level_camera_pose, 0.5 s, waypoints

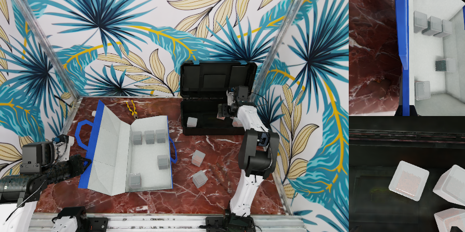R 293 752 634, -1 80 61, 100 -2 3, 84. L -315 639 286, 34 73 60, 88 -47 7, 5. Camera 884, 1 78 62, 100 -1 0
R573688408499580561600498503084 L421660321534573560588453507005

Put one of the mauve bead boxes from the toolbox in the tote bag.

R581692413509579561599497488084 L421660322534573560588453507000
